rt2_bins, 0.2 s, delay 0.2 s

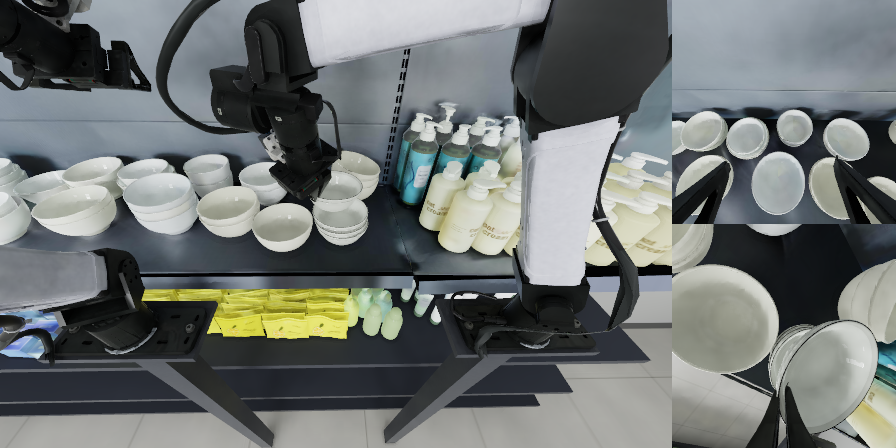R 196 33 136, 35 -10 -93, 63 -71 31, 3. L 274 357 299, 82 1 -58, 2 -100 0, 92. Camera -174 2 389, 75 -3 -66, -2 -100 2

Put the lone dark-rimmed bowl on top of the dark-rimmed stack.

0 127 126 118 127 128 128 255 128 128 128 128 128 128 12
